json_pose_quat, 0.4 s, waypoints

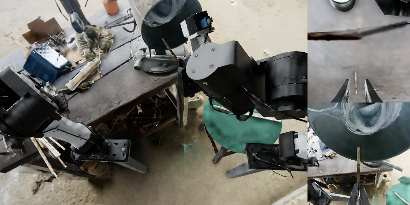R 152 6 337, 72 53 -45, 50 -84 -20, 4. L 142 498 28, 4 5 -100, 51 -86 -2, 25. Camera -122 -3 708, 41 17 -90, 7 -99 -15
{"right": {"position": [0.152, 0.006, 0.337], "rotation": [0.220, -0.832, -0.174, -0.478], "gripper": 0.004}, "left": {"position": [0.142, 0.498, 0.028], "rotation": [0.019, -0.963, -0.266, -0.026], "gripper": 0.025}}

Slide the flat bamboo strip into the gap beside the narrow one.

{"right": {"position": [0.182, 0.021, 0.334], "rotation": [0.181, -0.852, -0.146, -0.469], "gripper": 0.003}, "left": {"position": [0.142, 0.503, 0.013], "rotation": [-0.002, -0.962, -0.274, 0.001], "gripper": 0.022}}
